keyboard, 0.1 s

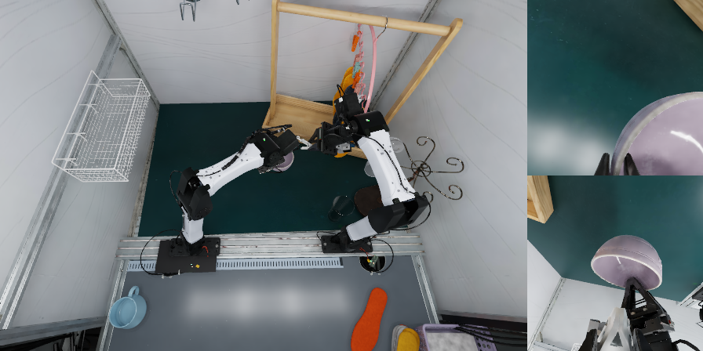R 166 693 472, -55 80 23, -6 24 -97, 23. L 15 803 471, -4 90 43, 90 -16 41, 10. Camera 985, 0 89 45, 100 0 0

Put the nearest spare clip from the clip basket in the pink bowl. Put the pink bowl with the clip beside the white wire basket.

R> a1 f1 w1 x5 L> x5
